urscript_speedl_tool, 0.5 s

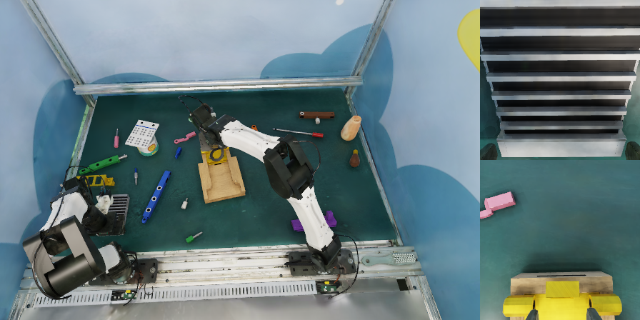R -92 855 619, -10 86 50, 98 -1 22, 33. L -432 923 307, 0 100 0, 100 0 6, 91. Camera 946, 0 84 54, 100 0 0

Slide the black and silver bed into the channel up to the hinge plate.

speedl(in_tool([0.000, 0.000, 0.000, 0.00, 0.00, 0.00]), a=5) # right
rq_move(166) # right
speedl(in_tool([0.000, 0.001, 0.009, 0.00, 0.00, 0.00]), a=5) # left
rq_move(0) # left
